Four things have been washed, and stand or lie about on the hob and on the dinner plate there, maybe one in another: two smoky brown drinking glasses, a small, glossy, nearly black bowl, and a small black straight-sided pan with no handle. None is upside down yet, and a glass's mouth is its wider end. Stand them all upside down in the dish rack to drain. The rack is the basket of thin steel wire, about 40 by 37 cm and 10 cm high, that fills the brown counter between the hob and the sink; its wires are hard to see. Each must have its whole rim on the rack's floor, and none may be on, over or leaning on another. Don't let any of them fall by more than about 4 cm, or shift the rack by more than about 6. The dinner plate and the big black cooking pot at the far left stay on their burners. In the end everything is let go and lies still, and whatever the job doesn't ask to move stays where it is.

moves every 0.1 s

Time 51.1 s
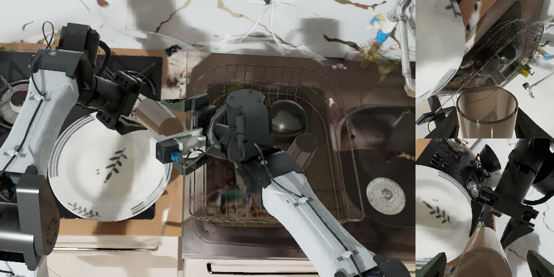C561 R485671346418538543499423564081 L481685362573568511539446575061

R500512505498502498460
R500511504498501498466
R501506503499501499484 L500502499
R501505502499501499486 L501502499
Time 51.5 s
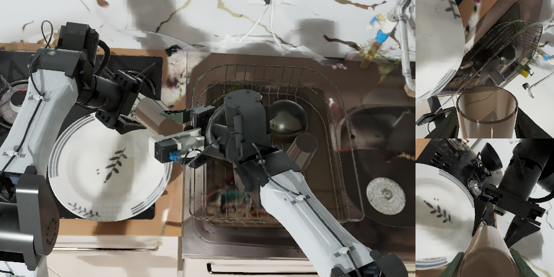C561 R485672347418539543498424565051 L480685362572568512539446574061

R501505502499501499486 L501502499
R501505502499501499486 L501502499
R501504502 L501501499
R501504502 L501501499
R501504502 L501501499
R501504502 L501501499
R501504501 L502501498
R501503501 L502501499
R502503501 L502501499
R501503501 L502501499
R501503501 L502501499500500500533
R501503501 L502501498500500500533
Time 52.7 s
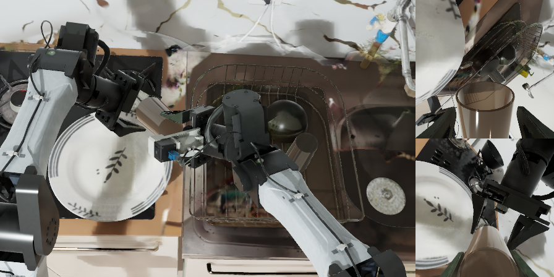C561 R485676348420542544498426567051 L481685362573568512539445574081

L501502499500500500520
R498484494504496504490 L497505500
R497482492504495505490 L496508501
R497482492504495504490 L496508501
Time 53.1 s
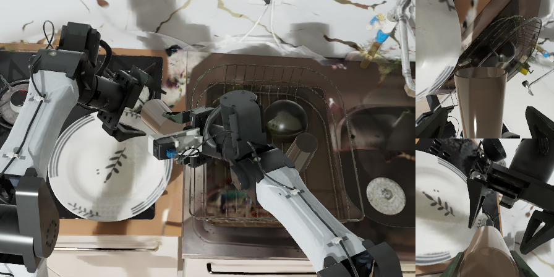C561 R485678349422544545498427568051 L482684362574567512539444574091

R498485492503496504490 L491502501
R499488494503497503490 L486496500
R500493496 L476485498
R502498497 L466472501
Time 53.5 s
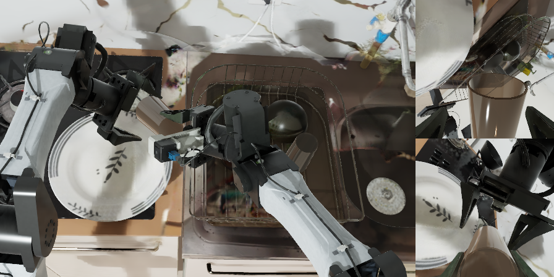C561 R485673347419539543498424565051 L478682358573568508539449577091

R514491496496502498490 L467470506505500501500
R525483494493504495490 L475478507506501501500
R543475498490509493490 L487492507504502500500
R555464506490512491490 L493502507
